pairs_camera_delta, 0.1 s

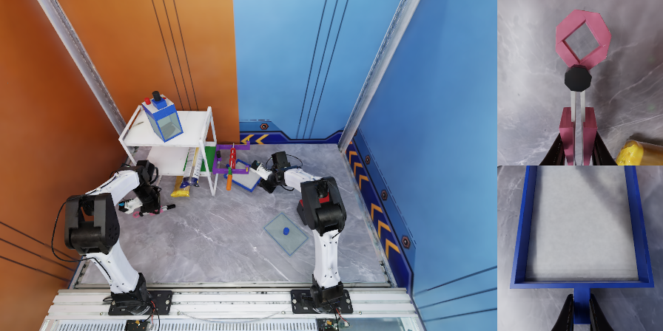R 62 84 1030, -47 23 85, 55 -68 48, 14. L -388 186 925, 1 64 77, -29 -73 62, 24. Camera 879, -1 -64 -76

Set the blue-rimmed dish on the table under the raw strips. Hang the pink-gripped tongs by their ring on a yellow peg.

R: position x=-16 y=+11 z=+4 rotation rx=-2.0 ry=-5.1 rz=+0.2 grip=-14 | L: grip=-24
